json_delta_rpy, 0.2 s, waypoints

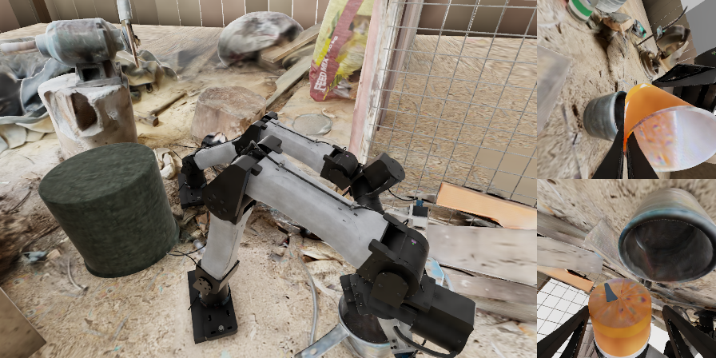R 310 -403 182, 50 47 -73, -87 32 -39, 95. L 358 -335 161, -14 -91 -40, -55 -26 79, 5. Camera 1 -685 695, 22 77 -59, 96 -28 0

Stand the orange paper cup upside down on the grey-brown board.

{"right": {"position": {"x": 11.4, "y": 1.8, "z": -0.5}, "rotation": {"roll": -2.7, "pitch": -1.9, "yaw": -0.4}}, "left": {"position": {"x": 0.0, "y": -0.1, "z": -1.8}, "rotation": {"roll": 0.2, "pitch": 0.1, "yaw": 0.2}, "grip": 0.04}}
